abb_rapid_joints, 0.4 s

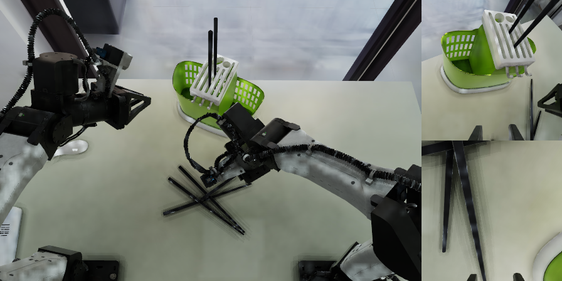R joints 43 97 66 -45 1 -78, 257 -72 79, 19 15 -97, 83 50 24, 28. L joints -11 75 63 -28 35 0, 338 143 247, 49 -68 -54, -59 -72 37, 21. Camera -21 2 840, 41 -1 -91, 0 -100 1
T_ROB_R: MoveAbsJ [43.4,97.0,65.7,-44.8,0.8,-78.1], vmax, fine, tool0;
T_ROB_R: g_MoveTo 28.2;
T_ROB_L: MoveAbsJ [-11.4,75.1,62.5,-28.4,34.9,0.5], vmax, fine, tool0;
T_ROB_L: g_MoveTo 21.5;

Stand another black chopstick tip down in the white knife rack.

T_ROB_R: MoveAbsJ [45.6,101.1,68.0,-48.9,3.7,-80.7], vmax, fine, tool0;
T_ROB_R: g_MoveTo 28.5;
T_ROB_L: MoveAbsJ [-4.5,78.9,67.5,-22.6,51.8,18.9], vmax, fine, tool0;
T_ROB_L: g_MoveTo 20.9;
